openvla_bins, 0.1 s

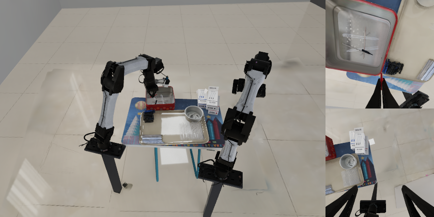R 399 -71 1020, 14 33 93, 97 16 -21, 95. L -63 -79 1303, 9 72 68, 31 63 -71, 4. Camera 953, 0 -73 -68

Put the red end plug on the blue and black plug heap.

128 128 128 128 128 128 255 125 137 122 127 126 128 0
